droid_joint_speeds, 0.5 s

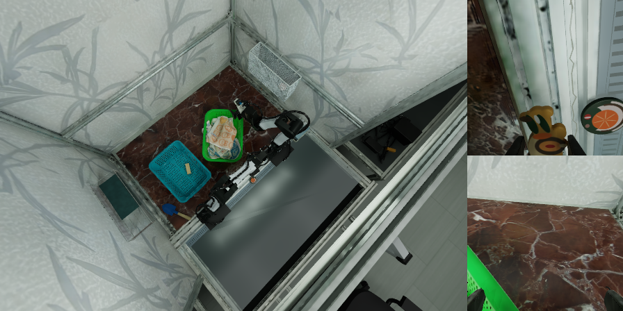R joints 9 84 23 42 13 -2, 388 -278 131, 95 -6 -32, -3 -100 9, 92. L joints -88 112 82 -60 -1 8, 11 -53 55, 1 1 -100, -99 11 0, 32. Camera -67 167 1302, 17 -16 -97, -68 -73 0

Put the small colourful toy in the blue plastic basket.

[0.00, 0.00, 0.00, 0.00, 0.00, 0.00, 0.00, 0.12, -0.18, -0.09, -0.16, 0.06, 0.16, 1.00]
